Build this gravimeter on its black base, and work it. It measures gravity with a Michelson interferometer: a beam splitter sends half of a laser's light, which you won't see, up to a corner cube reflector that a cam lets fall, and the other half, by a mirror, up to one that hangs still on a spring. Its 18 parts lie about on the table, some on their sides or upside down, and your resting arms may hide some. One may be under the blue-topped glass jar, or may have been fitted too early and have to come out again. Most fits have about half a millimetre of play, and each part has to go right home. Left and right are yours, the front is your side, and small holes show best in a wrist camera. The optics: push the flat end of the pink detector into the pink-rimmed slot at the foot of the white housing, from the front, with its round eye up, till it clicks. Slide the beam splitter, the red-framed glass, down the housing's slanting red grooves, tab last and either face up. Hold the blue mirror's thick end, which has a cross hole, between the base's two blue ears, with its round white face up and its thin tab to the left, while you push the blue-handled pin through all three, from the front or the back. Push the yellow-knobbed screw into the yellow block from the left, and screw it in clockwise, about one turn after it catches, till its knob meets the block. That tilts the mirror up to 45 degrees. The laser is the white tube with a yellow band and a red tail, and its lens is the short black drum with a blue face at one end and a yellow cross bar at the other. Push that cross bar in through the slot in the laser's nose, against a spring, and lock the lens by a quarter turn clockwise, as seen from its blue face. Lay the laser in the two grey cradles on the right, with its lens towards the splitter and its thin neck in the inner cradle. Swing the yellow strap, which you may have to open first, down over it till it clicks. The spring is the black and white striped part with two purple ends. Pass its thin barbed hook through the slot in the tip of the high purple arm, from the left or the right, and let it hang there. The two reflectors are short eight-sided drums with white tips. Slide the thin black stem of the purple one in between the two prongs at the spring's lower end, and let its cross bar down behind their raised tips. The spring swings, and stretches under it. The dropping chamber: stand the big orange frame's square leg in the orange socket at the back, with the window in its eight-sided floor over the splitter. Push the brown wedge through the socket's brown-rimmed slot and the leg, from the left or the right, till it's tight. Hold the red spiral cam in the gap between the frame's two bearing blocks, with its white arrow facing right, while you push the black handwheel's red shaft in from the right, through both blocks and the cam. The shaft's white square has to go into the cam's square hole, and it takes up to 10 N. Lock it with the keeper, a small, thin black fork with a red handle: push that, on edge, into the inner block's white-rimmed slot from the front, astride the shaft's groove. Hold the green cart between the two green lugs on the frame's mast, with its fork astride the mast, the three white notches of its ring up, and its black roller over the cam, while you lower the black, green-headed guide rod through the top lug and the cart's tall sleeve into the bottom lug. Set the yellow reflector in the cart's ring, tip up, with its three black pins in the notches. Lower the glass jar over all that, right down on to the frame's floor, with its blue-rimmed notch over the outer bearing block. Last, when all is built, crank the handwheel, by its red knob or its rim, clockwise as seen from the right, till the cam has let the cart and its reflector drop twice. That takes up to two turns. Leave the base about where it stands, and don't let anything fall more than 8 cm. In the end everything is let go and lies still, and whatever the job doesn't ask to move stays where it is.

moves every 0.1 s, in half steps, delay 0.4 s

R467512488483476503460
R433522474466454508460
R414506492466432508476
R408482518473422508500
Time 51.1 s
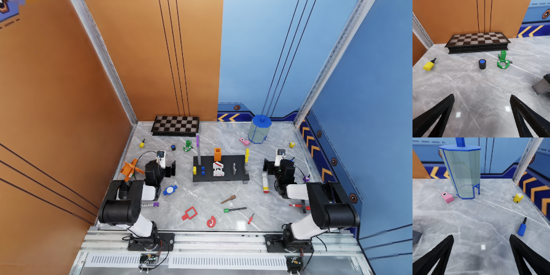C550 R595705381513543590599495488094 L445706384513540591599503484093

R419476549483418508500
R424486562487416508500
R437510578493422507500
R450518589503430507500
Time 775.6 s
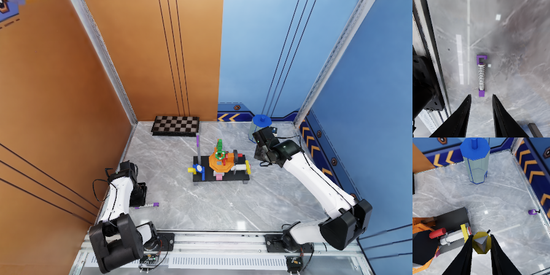C550 R566665365520580557595499469027 L424707328502600502493499600036

R353466524518506498490
R362494544516510498490
R375512553513514502490
R411526553513514502490
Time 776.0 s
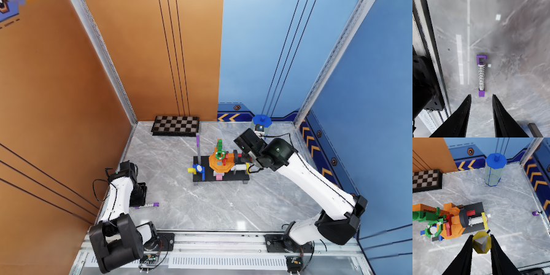C550 R546650357513575564598500480027 L424707328502600502493499600036

R433530549513512502490
R460530534515508503490
R470526526518506505490
R478514522520504506490
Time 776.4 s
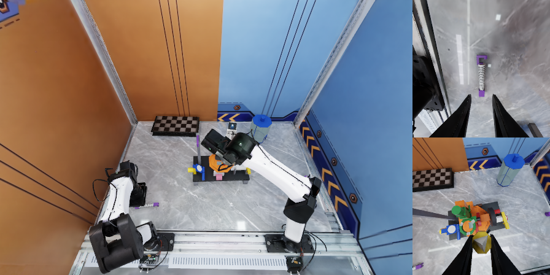C550 R523652362515575564598498480027 L424707328502600502493499600036

R479494517520504509490
R478482514515502513490
R479482513515502510490
R481482514515502510490
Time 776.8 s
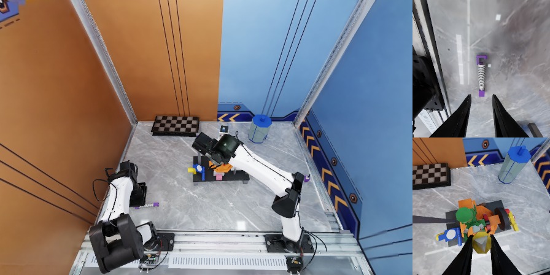C550 R519661365520575563597493477027 L424707328502600502493499600036

R481482514515502510490
R482484512513502509490
R490486508511502505490
R496490507506502502490
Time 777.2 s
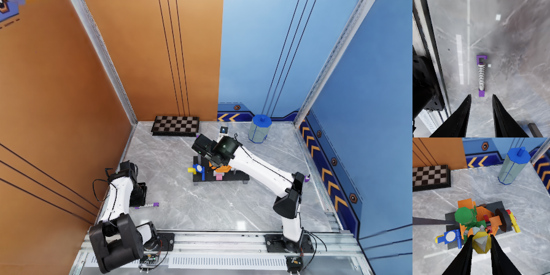C550 R519662365520574564597495476027 L424707328502600502493499600036

R501494503
R502496501
R502496501
hold
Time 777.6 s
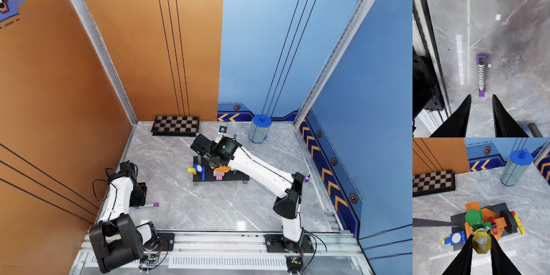C550 R516660367517572567597500475027 L424707328502600502493499600036

hold
hold
hold
R501504498
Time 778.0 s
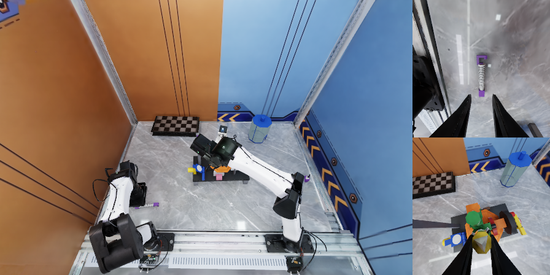C550 R517660367518571568597500475027 L424707328502600502493499600036

R500506500
R500504500
R499504502
R499506502
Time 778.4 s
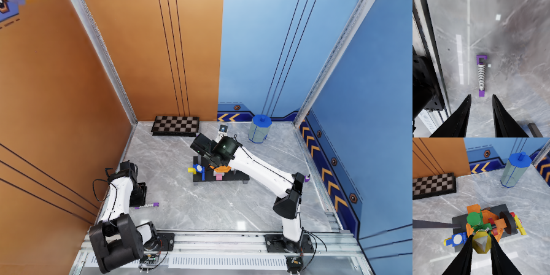C550 R516659367518571568597501475027 L424707328502600502493499600036

R499506502
R499506502
R499510502
R497512501
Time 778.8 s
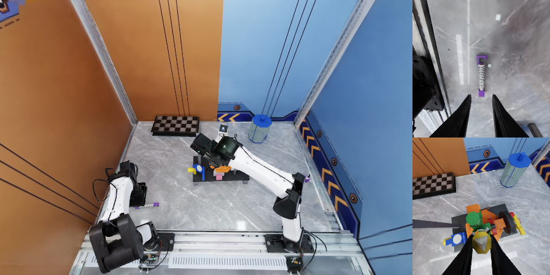C550 R517659367518571568597500475027 L424707328502600502493499600036

R497514501
R497518501
R496520502
R496520502
R496518502
R497518501
R497514501
R497506501
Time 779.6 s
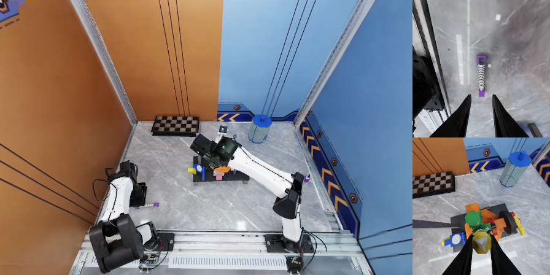C550 R517660367518571568597499475027 L424707328502600502493499600036

hold
hold
hold
hold
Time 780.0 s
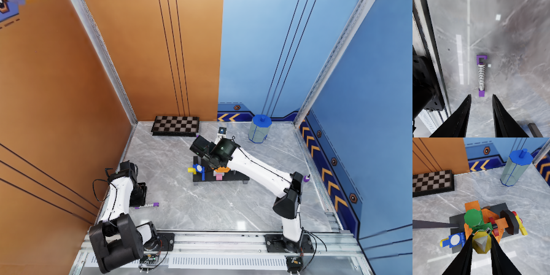C550 R516662367519571568597499475027 L424707328502600502493499600036

hold
R500494500
R500494500
R500494500
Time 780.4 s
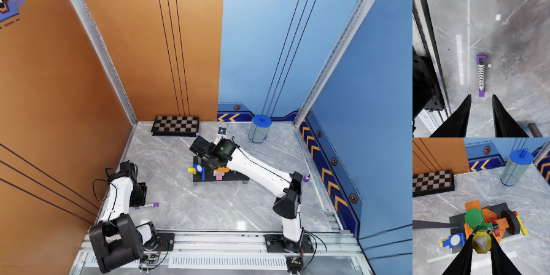C550 R516663367519571568597499475027 L424707328502600502493499600036

R501494498
R501492498
R501492498
R501492498
R501494498
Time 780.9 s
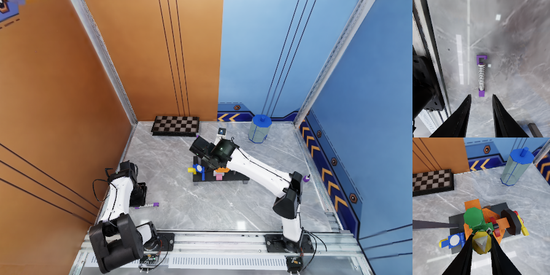C550 R516664367519571567597498475027 L424707328502600502493499600036

hold
hold
hold
hold
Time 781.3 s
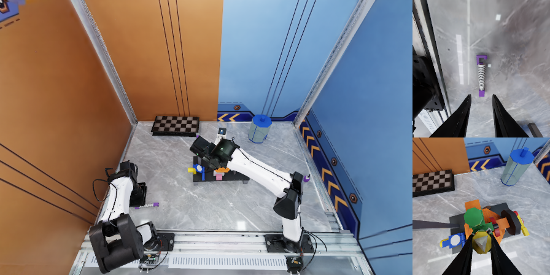C550 R516663367518571568597499475027 L424707328502600502493499600036

hold
R502504501
R505506503
R505506503
R503504502
R500502500
hold
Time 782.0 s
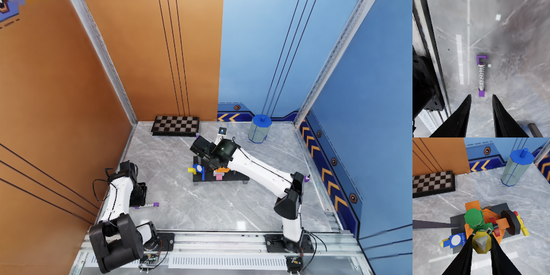C550 R516663367518571568597500475027 L424707328502600502493499600036

R500504500
R500506500
R500508500
R500508500
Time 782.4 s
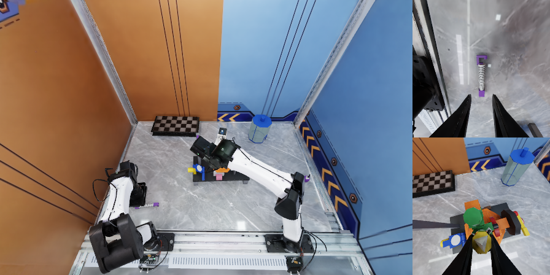C550 R516663367518571568597500475027 L424707328502600502493499600036

R500512500
R500514500
R500512500
R499510502
R499510502
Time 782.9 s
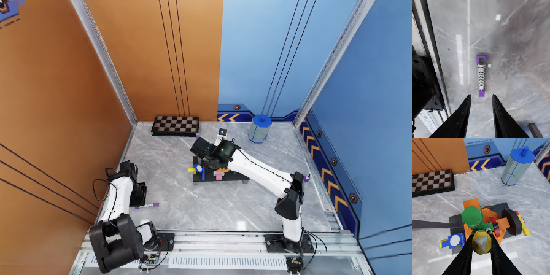C550 R516665367518571568597500475027 L424707328502600502493499600036

R500512500
R500512500
R500512500
R500510500
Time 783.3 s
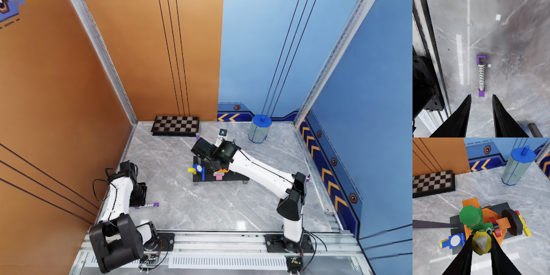C550 R516665367517571569597501475027 L424707328502600502493499600036

R500510500
R500510500
R500510500
R500510500
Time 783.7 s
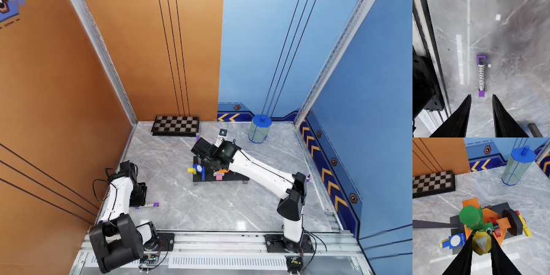C550 R516665367517571569597501475027 L424707328502600502493499600036

R500510500
R500510500498500499514 L497526512505500503508
R500510500498500499512 L492552523508500506508
R498508499498500499510 L493570517507500504505
L496572509
R492486483 L499560502502500501500
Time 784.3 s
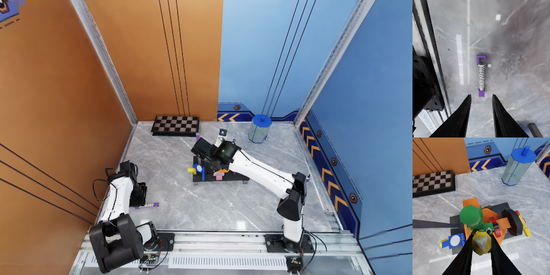C550 R516665367517570569597501475028 L423707328502600502493498600037

R488470468499498502500 L503554492497500501500
R489460452494490501500 L503536492
R491452438488484499500 L502522494
R516446436483478503500 L500510500
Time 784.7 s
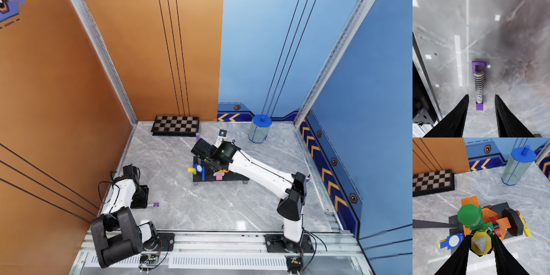C550 R517666367518571569597500475039 L423717329501600503493497600044

R544434435483474508500 L502508497
R586436447485480514500 L502508494
R617442458489488519500 L503508492
R636472488494502520487 L503508492
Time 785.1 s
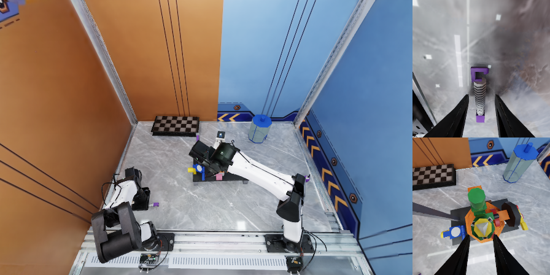C550 R515664361515574566598498480039 L423721329501600502493498600044

R629500510498510521487 L502506494
R614528528504514519493 L501502496
R601540539509514518500
R595544549517516518500
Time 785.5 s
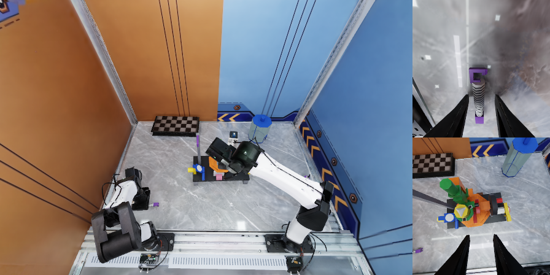C550 R529658353507581559599501487036 L423722329501600502494498600044

R592540557523516520500
R591538562529514517500
R592536567532512514500
R595532567538510509500
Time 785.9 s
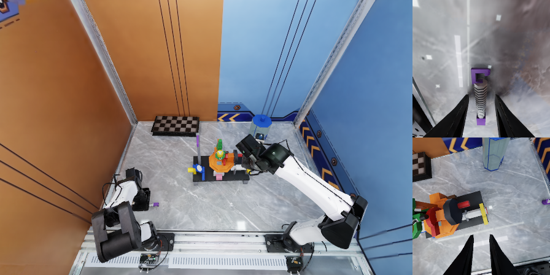C550 R553667355511584553596504474026 L423722328501600501494499600044

R598528569541510504500
R604522563546508500500
R611514561549508495500
R620504552552506487500
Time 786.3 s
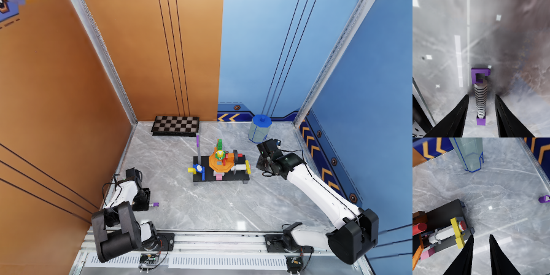C550 R573681360515583553591509461026 L423722328501600501494499600044

R623492547553504478500
R626482532553504468500
R628472521552504463500
R623468503548504458500
